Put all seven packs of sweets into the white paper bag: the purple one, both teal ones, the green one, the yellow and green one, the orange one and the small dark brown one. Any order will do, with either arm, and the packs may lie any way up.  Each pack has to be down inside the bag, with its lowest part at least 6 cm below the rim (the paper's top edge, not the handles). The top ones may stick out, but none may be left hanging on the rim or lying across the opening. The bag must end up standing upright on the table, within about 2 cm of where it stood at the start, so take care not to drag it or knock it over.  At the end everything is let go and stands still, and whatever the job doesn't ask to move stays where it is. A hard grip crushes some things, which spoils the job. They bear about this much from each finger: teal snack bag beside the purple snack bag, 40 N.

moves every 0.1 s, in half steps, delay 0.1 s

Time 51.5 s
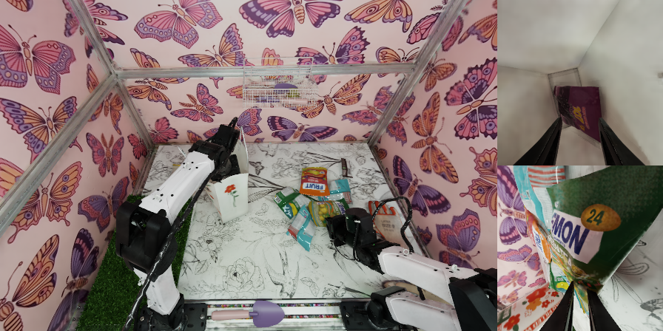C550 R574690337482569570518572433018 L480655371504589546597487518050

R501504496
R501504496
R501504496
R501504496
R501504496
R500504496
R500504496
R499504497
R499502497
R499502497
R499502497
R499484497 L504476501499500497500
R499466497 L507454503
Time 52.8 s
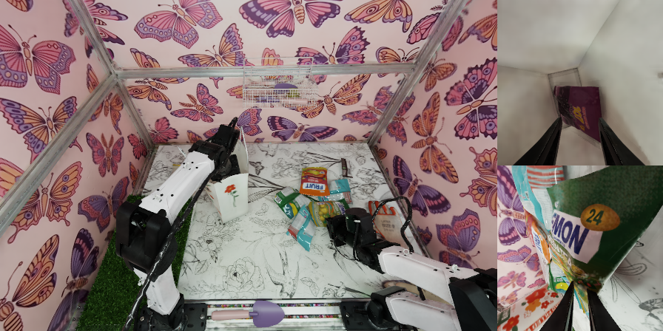C550 R575690337483570569518572432018 L480655370503589545597487518050

R498438499502498505500 L511438504500500494500
R497414507507496509500 L513428505504500491500
R494394515512496513500 L512436498502500490500
R490412515512494513500 L510456496499500493500
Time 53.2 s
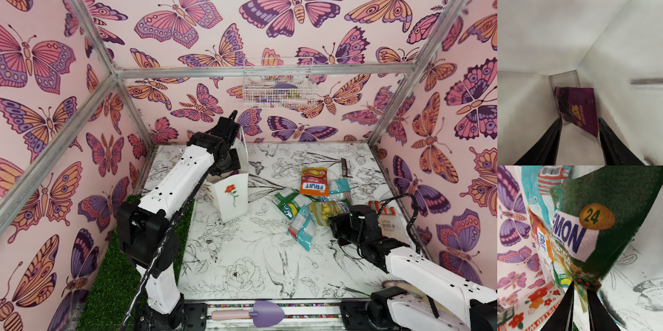C550 R576684336483572568517570430017 L481648372504589546597486519050

R486398520513490520500 L511448489499500491500
R485382526516486530500 L511432483499500487500
R482368540522482541500 L514406465504500480500
R475362550533478548500 L515390446506500474500
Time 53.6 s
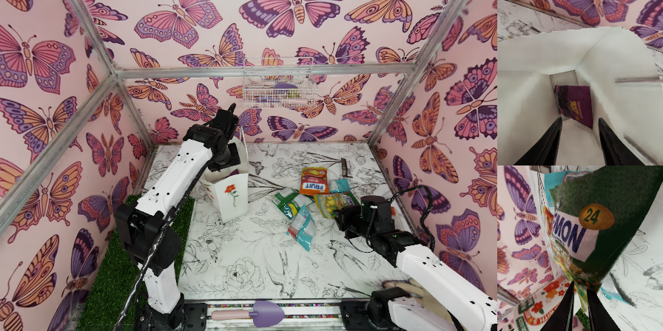C550 R578669339476568570509573432017 L481639371507588546596482520050

R471388546531474547500 L526398431507500473500
R467408540530472544500 L538392422511500468500
R467412545532474543500 L549390425516500465500
R467408549537476541500 L564408437517500464508
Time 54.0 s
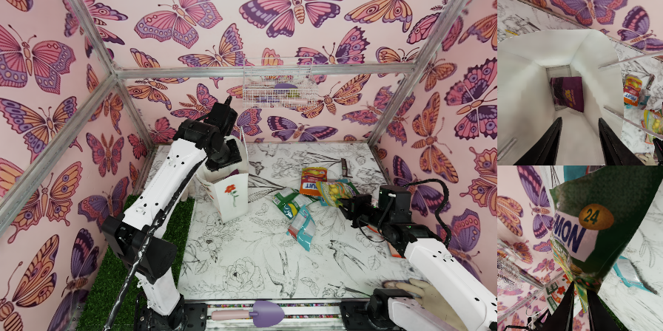C550 R578662343460559570498576435017 L486628361515587548594472520050

R470402553540478540500 L576428451516500465508
R474398554542478541500 L585444461514498465500
R476404544539482531500 L564458480511498472500
R478406543539482531500 L566462490514496471509
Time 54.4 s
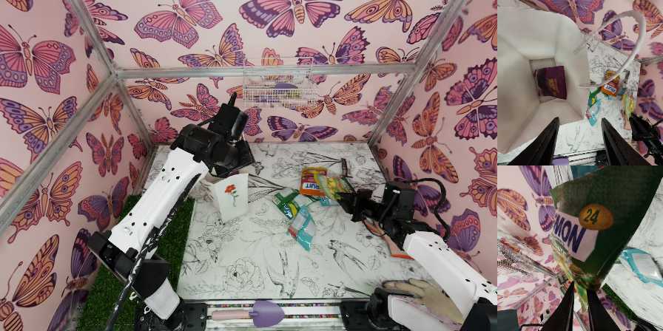C550 R577659348449548571487578439017 L497623354526583550590461518058

R479404541541480532500 L574462493517496468509
R482406545542480536500 L587464492519496464505
R483414536539482526500 L569458493519498469500
R482420523536484519500 L568456503522496468506
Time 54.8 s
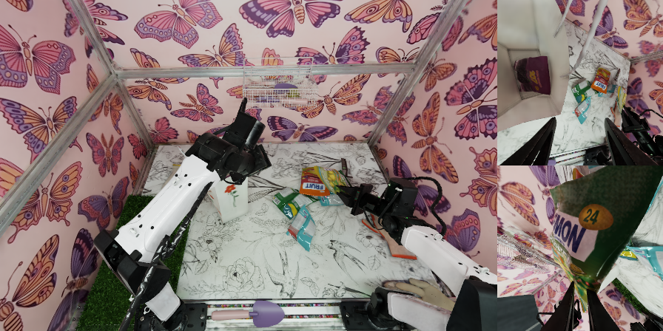C550 R576656353441535572478579443017 L509625351533580551586452518066

R482426512532486511500 L571458507522494466506
R486436507527488507500 L583464507524494462500
R487444506525490503500 L569460506522496468500
R489448506523490503500 L571460511522496466500
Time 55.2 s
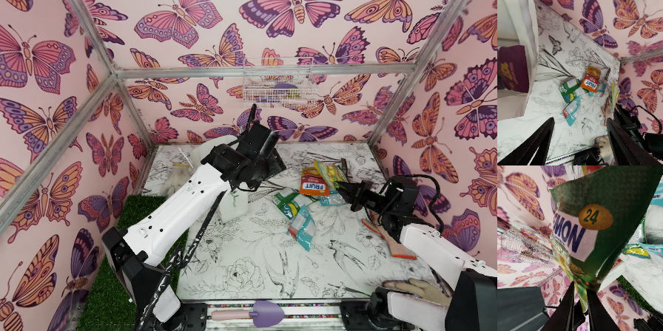C550 R576653354438531572476581446017 L519628350539574554581444518072

R489448506523492503500 L573462516524494462500
R489448506523492503500 L586476517522494461500
R489448506523492503500 L570472513520496467500
R491448507523492503500 L577470518520496465500
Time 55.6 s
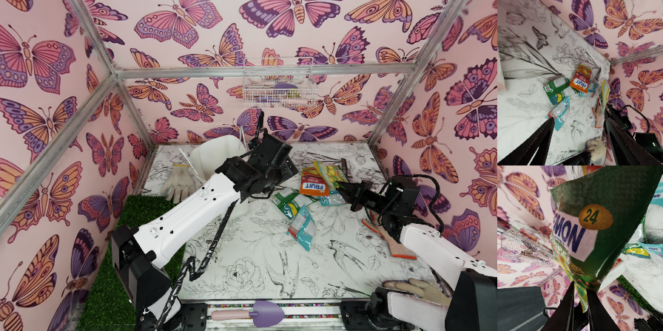C550 R576653354438531572476580446017 L528630351545568558575436517072

R489448506523492503500 L581480524519496462500
R491450505523492503500 L588492522519496464500
R491452505523492503500 L574490519514496469500
R493454506521492502500 L569480517516498470500
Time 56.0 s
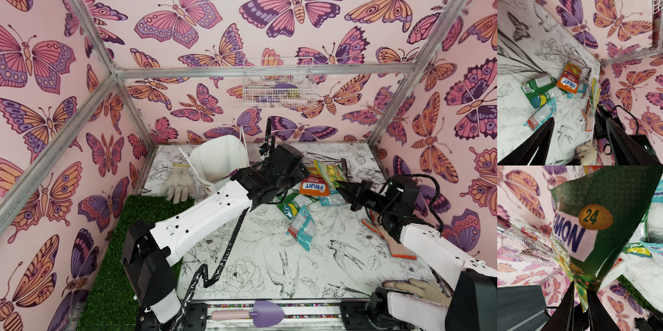C550 R575652354437529572476581446017 L540635352552560561566427515072

R493456506521494502500 L557468519516496470500
R493458506519494501500 L552468516516498470500
R493458506519494501500 L549474513515498474500
R493460506519494501500 L543476511513498477500
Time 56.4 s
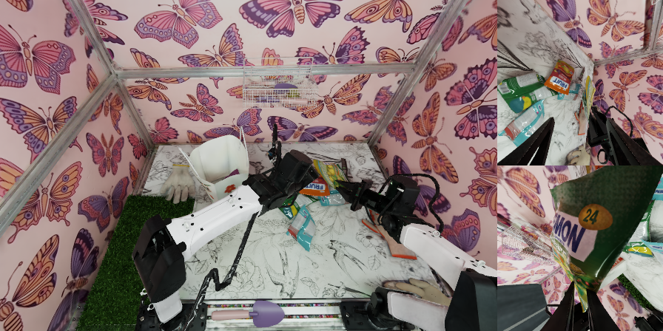C550 R575652354437529572476581447017 L545636353555553564560421513072

R493460506519494501500 L537472510513498479500
R493460506519494501500 L532470511512500481500
R493458506520494499500 L529472509511500483500
R493460506519494501500 L529474507511500483500
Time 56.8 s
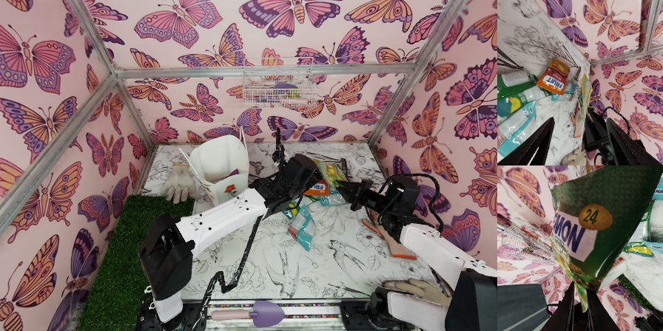C550 R575652354437528572476581447017 L550637354557549565556418512072

R495462507517496500500 L530478506510500485500
R495464507517496500500 L525476503510500487500
R496466505515496500500 L517472505510500487500
R496466505515496500500 L513470505509500488500
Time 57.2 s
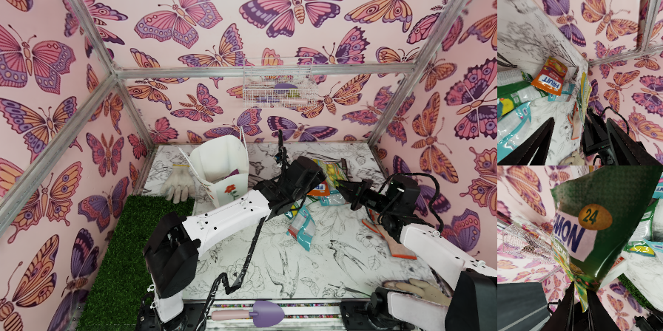C550 R575651354436527572476582448017 L552638354558547566554417512072

R496466505515496500500 L511470504509500488500
R496466505515496500500 L511470504507502488500
R496466505515496500500 L511470504506502490500
R496466505515496500500 L509472504506502490500
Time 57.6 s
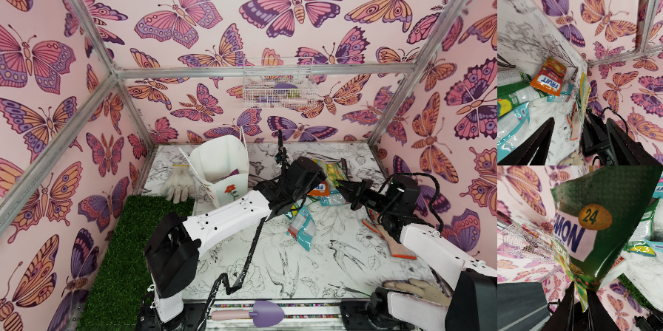C550 R575651354436527572476582448017 L552638354558547566554416512072

R496466505515496500500 L511470504508502490500
R498470506515496500506 L512472503508502490500
R499476504511498500500 L512470503508502490500
R499486502507500499500 L509472504508502490500
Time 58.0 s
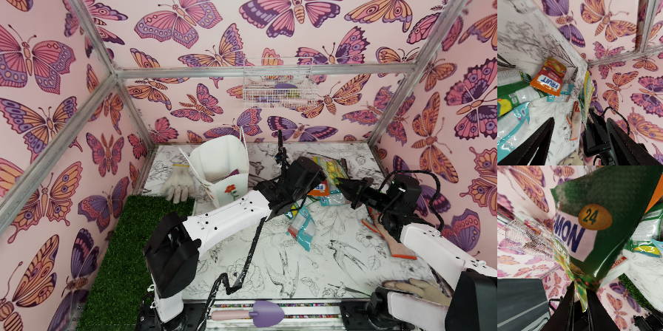C550 R574648355435524572477584452016 L552637354558547566553416512072

R500492500 L509472504508502490500
R500494500 L509472504508502490500
R502494501 L509470504508502490500
R502494501 L511470504508502490500
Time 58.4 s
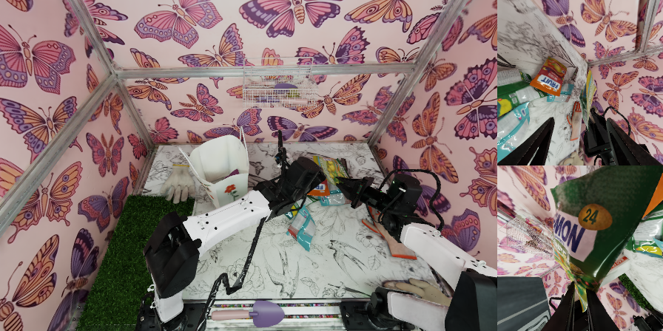C550 R574648355435523572477585452016 L552638354559546567553416511072

R502494501 L509472504506502491500
R502494501 L508476501505502493500
R502494501 L508476501505502493500
R502494501 L507476503505502493500
R502494501 L508476501505502493500
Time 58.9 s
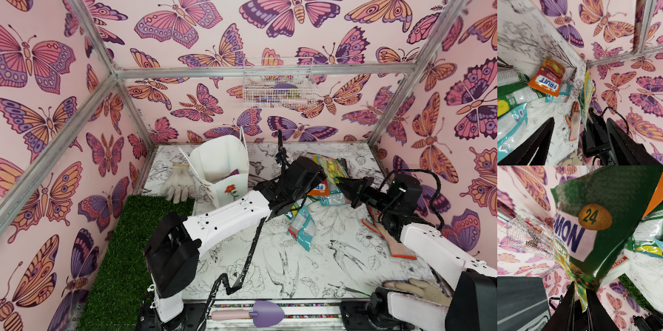C550 R574647355435523572477585452016 L553637354559545567552416511072

R502496501 L508476501505502493500
L508476501505502493500
L507476503505502493500
L507476503505502493500
L507476503505502493500
L508476501505502493500
L524486520505502493500
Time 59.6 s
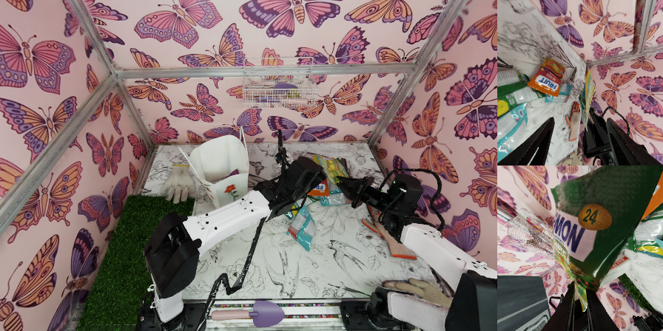C550 R574647355435523573477585453016 L553637354559545567552415511072

L538496535505502493500
L541498538504502495500
L540498533504504495500
L533488530505504493500
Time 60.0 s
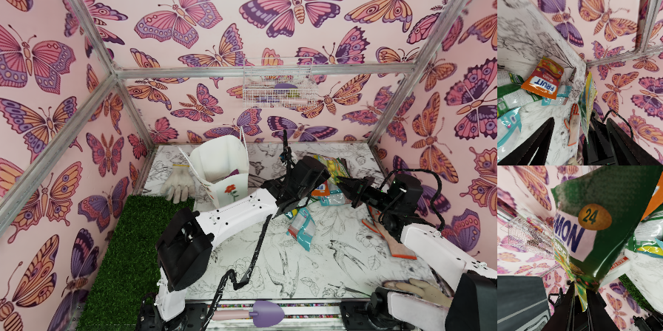C550 R574647355435523573477585453016 L558640358559545567552416511072

L529480531505502493500
L523482529505502493500
L517484526504502495500
L512484520504502495500
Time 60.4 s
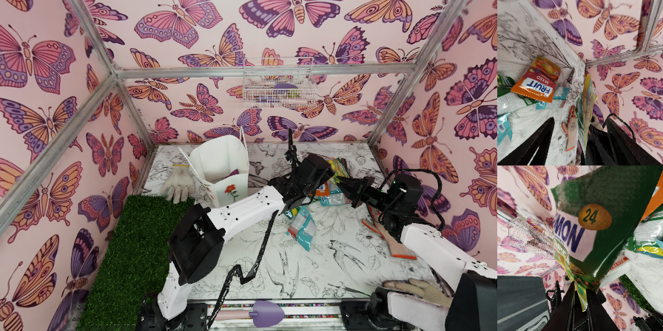C550 R574647355436523573477585453016 L562642361560544567552415510072

L512482520504502495495
L512482520504502495495
L513482522504502495491
L513486522503502497492
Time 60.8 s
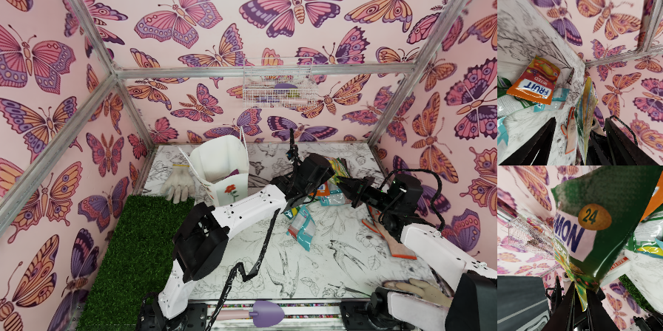C550 R574647355436523573477585453016 L563643363560544567551415510066

L510484519503502497495
L506484513503502497491
L503484510503502497491
L501482509503502497491
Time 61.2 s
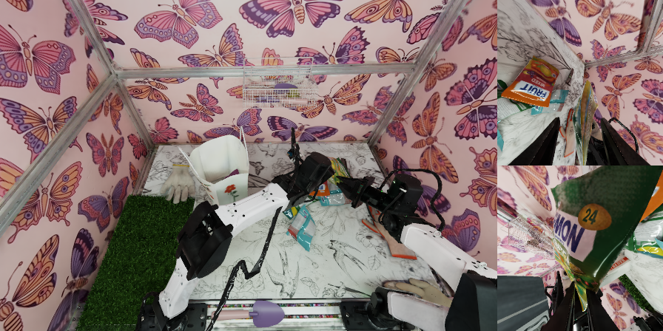C550 R574647355436523573477585453016 L565643364560544567551415510054

L501482509503502497491
L501482509503502497491
L501482509503502497491
L501482507503502497491
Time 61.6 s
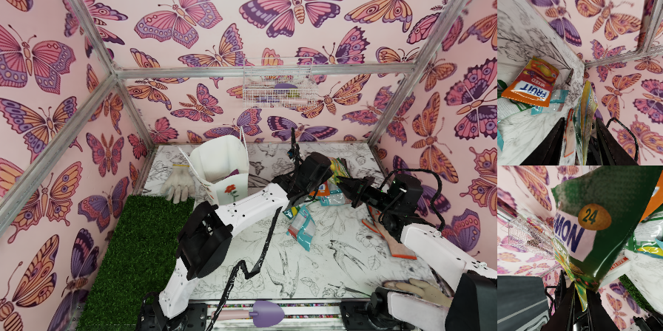C550 R574647355436523573477585453016 L565643365560544567551415510041

L501482507503502497491
L502486505503502499491
L503490503503502499491
L503490503503502499491
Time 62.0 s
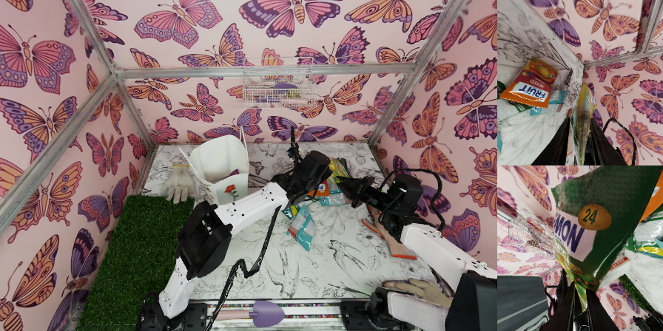C550 R574647355436523573477585453016 L565642365561543567550414509026

L501494503502502501491
L501494503502502501491
L501496503502502501491
L499496502502502501492
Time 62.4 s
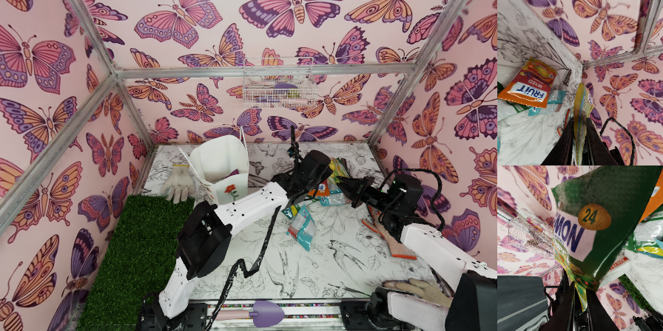C550 R574647355435523573477585453016 L565641365561542567550414509016

L499496502502500501493
L499496502502500501494
L499496504502500501495
L499496502502500501495
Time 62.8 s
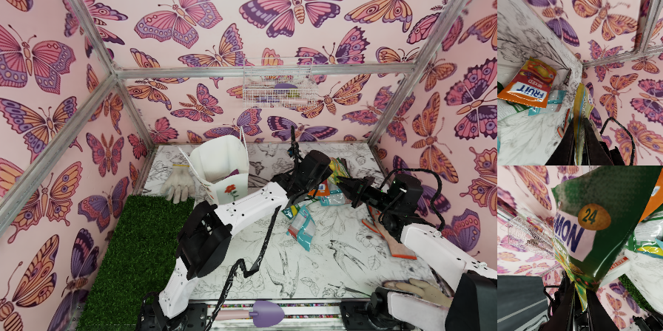C550 R574647355435523573477585453016 L565641365561542567550414509012

L499496502502500501506
L499496502
L499496504
L499496502
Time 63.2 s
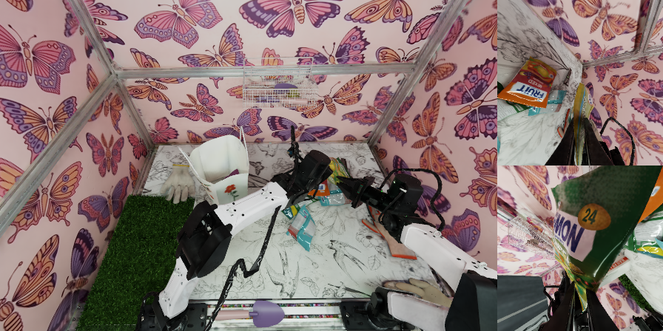C550 R574647355435523573477586453016 L565641365561542567550414509012

L499496502
L499496502
L499496502
L499496502
L499496502
L499496502
L499496502
L499496502
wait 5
R498502499499500502536
R498502499499500502536
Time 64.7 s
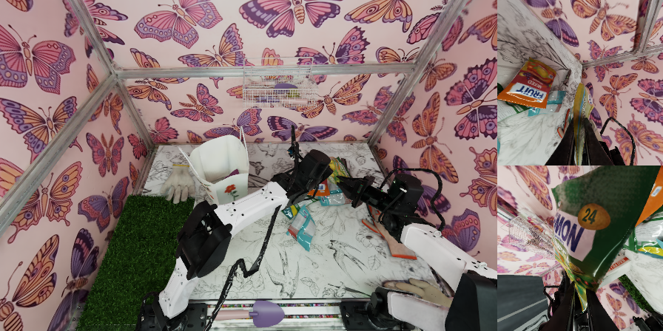C550 R575646355436522573477586454031 L565641365561542567551414508012

R499504497497500501520
R499508497 L502494501
R500510496495498502500 L501490503
R498512495493498501500 L502490501
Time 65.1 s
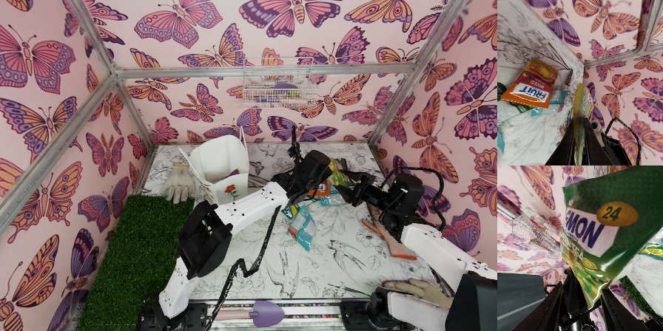C550 R575645356436521574477587456051 L565642365561543567552415508012

R513508477493498501500 L502490501
R528504457493498501500 L501490503
R542502437492496503500 L479478487502498505500
R544504427492494503500 L455468471505498515500
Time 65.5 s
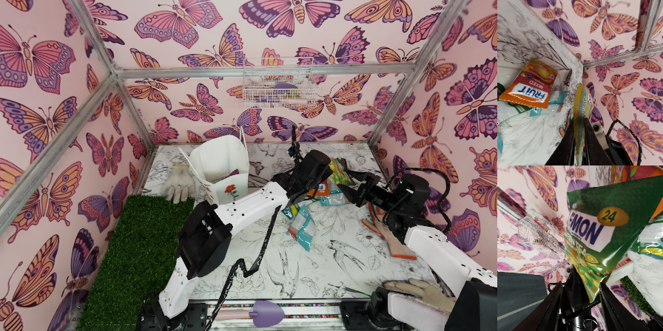C550 R580641353438520576476588458051 L565641366561542567551414507012

R545512421490492503500 L434460456506496524500
R518530434483486504500 L438450456506498517500
R494550472480476501500 L438426451509498514500
R479558509483470495500 L433426447510498517500
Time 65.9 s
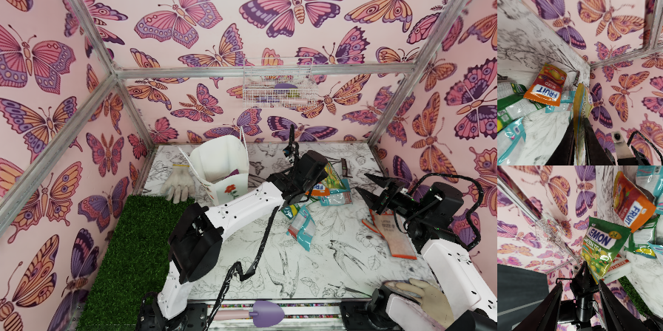C550 R589638345441520578478590461051 L557638362555548568560421507012

R480558535487466490500 L423438439509496525500
R480550524490472492500 L439456448506498522500
R480546522493472491505 L439458448506498522500
R480546524494470489505 L433464447506498524500
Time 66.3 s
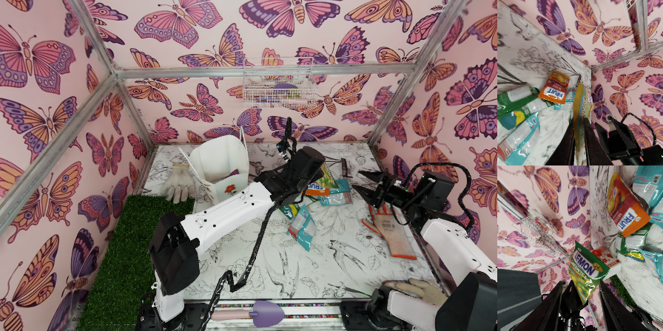C550 R589642352435525572488590458052 L549630357550550571567426504012

R481548536493466486500 L421462440506496528500
R480548522491472490500 L435464448506496522500
R479552515488472491500 L433458447506496522500
R478554517489470489500 L426462447507496525500
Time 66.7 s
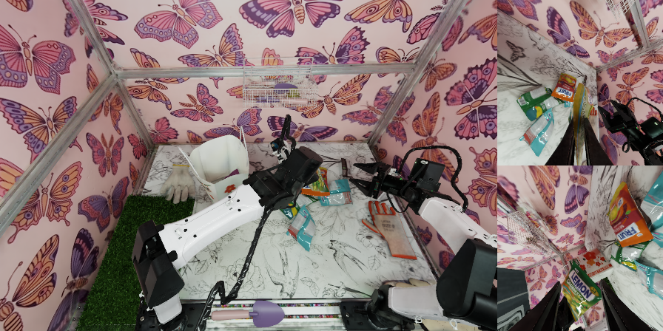C550 R589645361431531565503592460056 L541624350544552573575434502012

R481558531488468487500 L418464441506496528500
R481558516486474492500 L429468450506496524500
R480562512484474491506 L427466451506494524500
R481562514485474490506 L422468452507494526500
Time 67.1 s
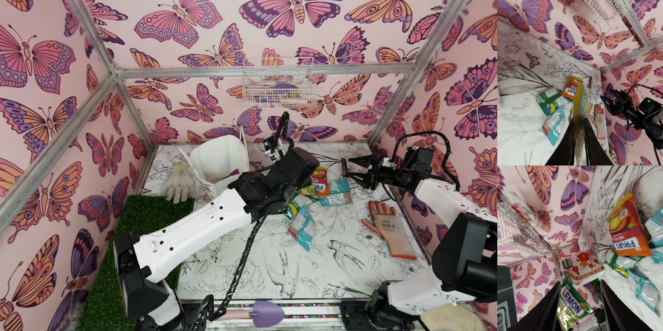C550 R589647369427536558515592463057 L533619344538554575581442501012

R484564530486472486500 L416462447506494528500
R483562515482478491500 L429458457507496520500
R483568510480478490500 L425448457509494521500
R482568512480476490500 L420444457509494521500
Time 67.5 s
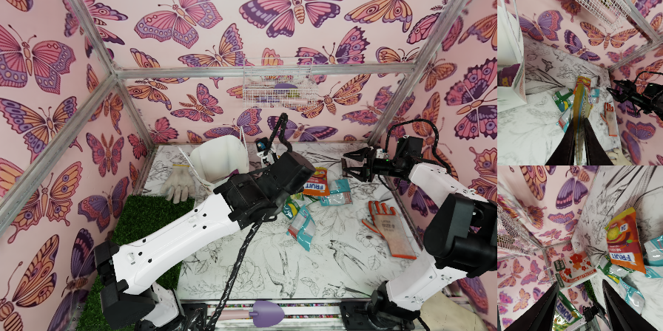C550 R589650377425542552528590467061 L525615338531557576588452500012

R484570524482472486500 L412442450509494525500
R484568509480476492500 L424454459509494521500
R483574504478476491508 L419452461508494523500
R483578504478476489508 L415454466507492525500
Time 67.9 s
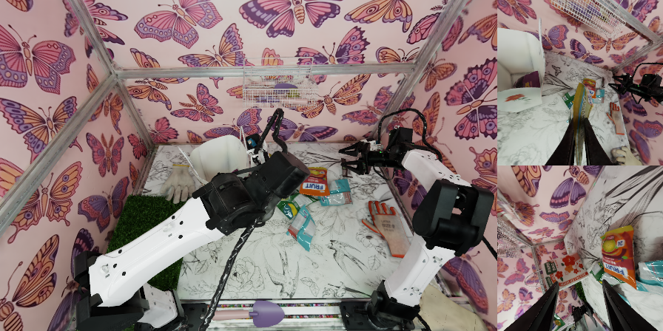C550 R589655386425549545541587473065 L515607333525557578592461499012

R484580519480472486500 L407450463509492527500
R480576503478478491500 L420458468508494523500
R481586499476476490509 L414456472507494525500
R481592499474476490509 L409454479509494527500
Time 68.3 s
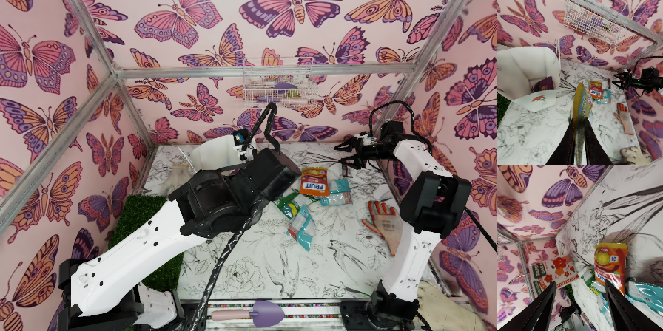C550 R589659394427555540551583479071 L508601329520557580595468499012

R485600516477474487505 L402450482509494532500
R482594497473478491500 L418462484507494526500
R480606470470484499500 L414464500507494526500
R482610454468490504500 L410464516506494528500
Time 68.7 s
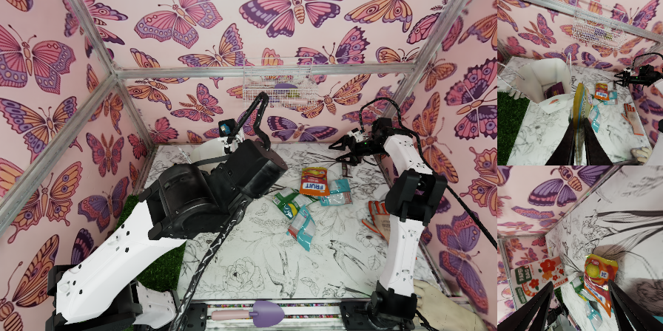C550 R589667402429562535561578486077 L499593327515555582597476498012

R484618455472494506500 L404456524505494530500
R485602462475494507500 L428468514503498525500
R483596467479496509500 L448486527497502525500
R483590472482496508500 L462506547490504526500
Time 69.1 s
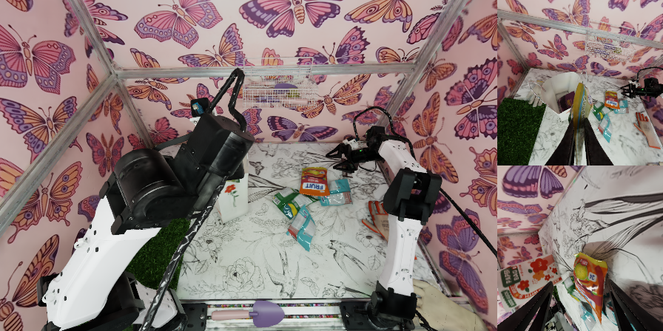C550 R589677400429564531562577484077 L486584332507551586599484501012

R481600467479496509500 L459506565488504525500
R481586467477496508500 L476508544490506520500
R479584466477496510500 L488524540487510516500
R478586463477496510500 L492536546484510513500
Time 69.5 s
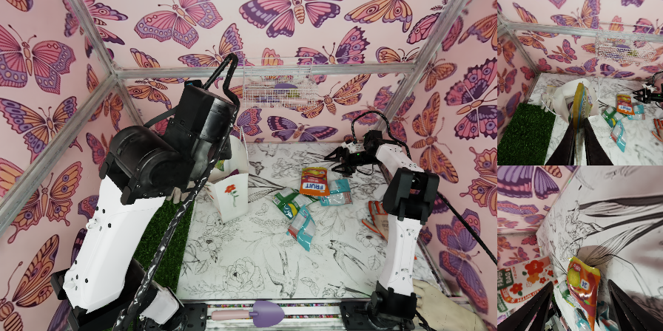C550 R589682401430563532563577485077 L479583342500554584600494504012

R477590461475496509500 L490542558483508510500
R476582458474496511500 L494554562483506510500
R476572458474496511500 L507562559483506506500
R477562456472496510500 L511560552486506503500
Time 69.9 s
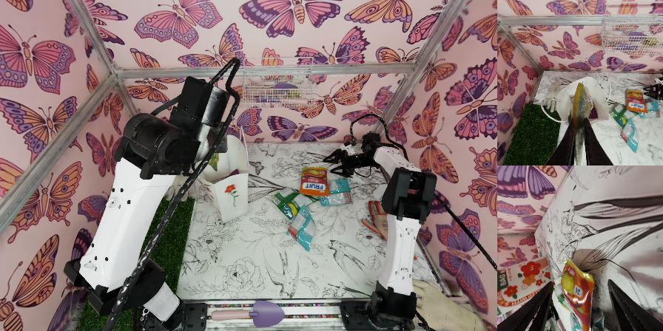C550 R589686402430563533563577486077 L476590351496561579600502504012

R477558456472496510500 L512572550484504502500
R477558456472496510500 L513582548483502504500
R477556456472496510500 L513574542484500502500
R477556456472496510500 L512576539487500501500
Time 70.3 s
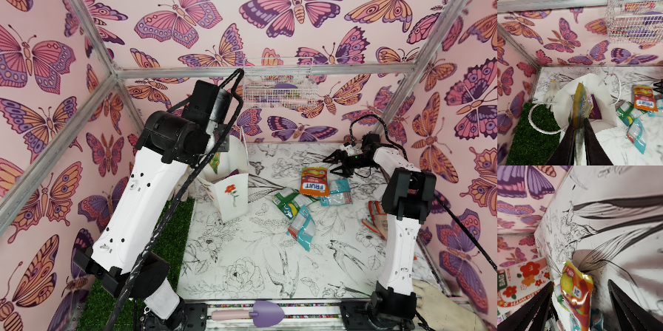C550 R589687402430563533563577486077 L476600359494568573600505503012

R477556456472496510500 L510582539487498501500
R477556456472496510500 L506570528489498500500
R478556457472496510500 L504568527489496500500
R480552458475496509500 L504574527488494502500
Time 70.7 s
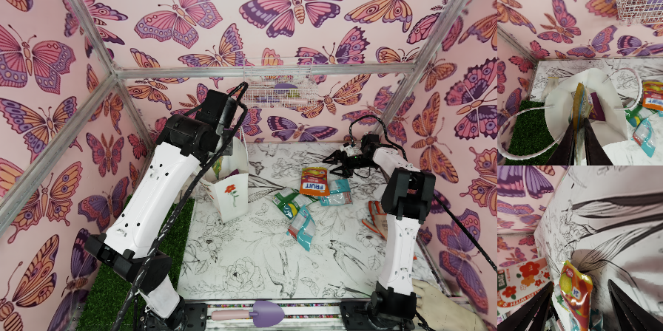C550 R588689401429564531562577484077 L476612364492573568600508503012

R484536464479498509500 L504564521489496500500
R487524469484498507500 L503574520487494501500
R487524469484498507500 L499578519488492502500
R489524470483498506500 L495586517488492504500
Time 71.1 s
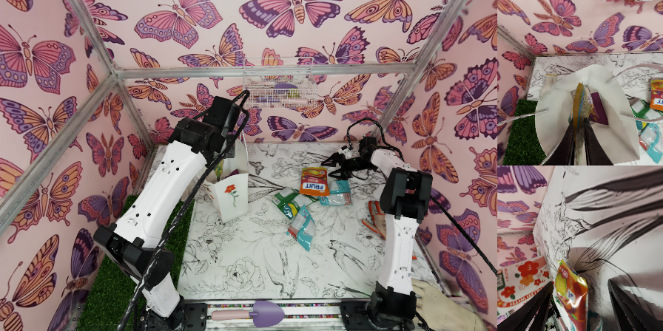C550 R587691400428563529561577483077 L476621368490576564599510504012

R489524470483498506500 L494592515486490503500
R490524470483498504500 L492586514488490504500
R490524470483498504500 L491580512490488503500
R490524470483498504500 L491556505493490501500
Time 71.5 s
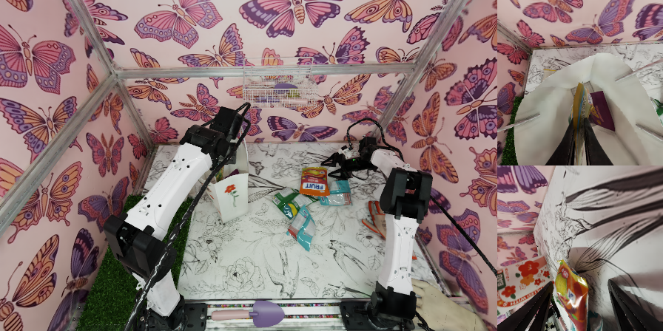C550 R587691400428563529561577484077 L476633370486580558599513505012

R490524470483498504500 L490552504493490501500
R490524470483498504500 L486550503495490502500
R490522470483498504500 L485554500492488503500
R491522475485498505500 L486548497492490503500
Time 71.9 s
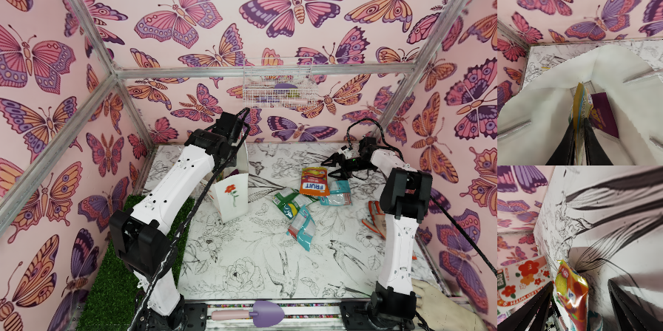C550 R587691400428563529561578484077 L475638372485581557599514506012

R494522478486500503500 L488540497494490504500
R495522481488500502500 L487538495495490502500
R496522483489500500500 L485538494494490504500
R498522484489500500500 L483542493494490504500
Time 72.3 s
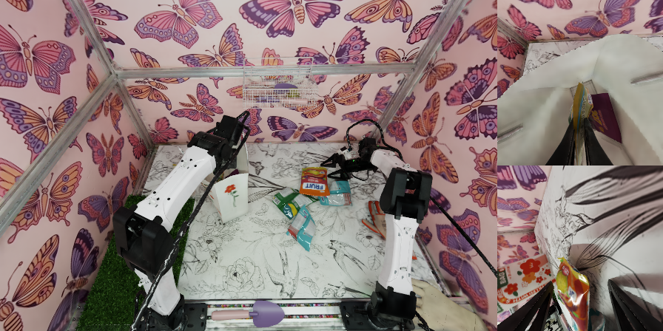C550 R586691399426562527560578483077 L475642373484582555599514507012

R498522484489500500500 L483542493493490506500
R498522484489500500500 L484542491493490506500
R498522484489500500500 L484536491494490504500
R498522484489500500500 L484530491494490504500
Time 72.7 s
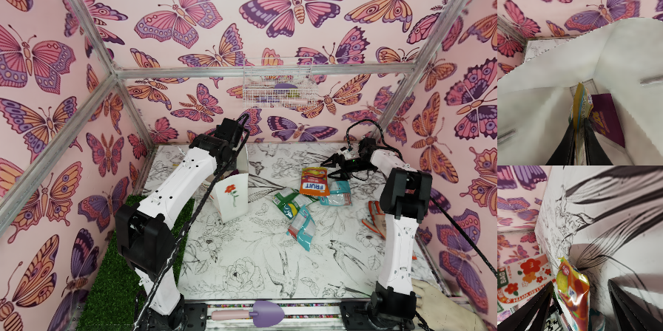C550 R586691399426562527559578483077 L474645373483582554599515508012

R498522484489500500500 L484524491496490505500
R498522484489500500500 L487522490496492505524
R498522484489500500500 L487522490496492505524
R498522484489500500500 L487522488494492504515
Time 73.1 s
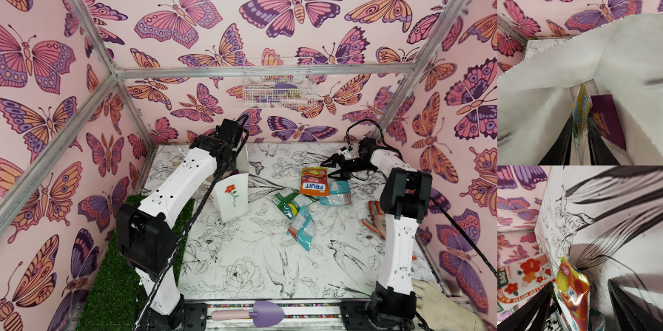C550 R586691399426562527560578483077 L474646374483582555598515509035

R498522484489502500500 L487524484491492505500
R498522484489502500500 L487526484491492505500
R500522485490502498500 L487526484491492505500
R499522487488502497500 L487526484491494505500
